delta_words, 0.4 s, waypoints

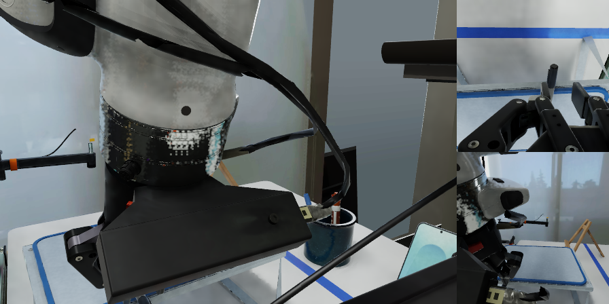R -86 221 326, -20 91 36, -88 -1 -47, 30. Camera 404, 0 25 97, 100 0 0

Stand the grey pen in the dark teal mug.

R right 4 down 33 away 8 tipaway 1 tipright 1 open 1
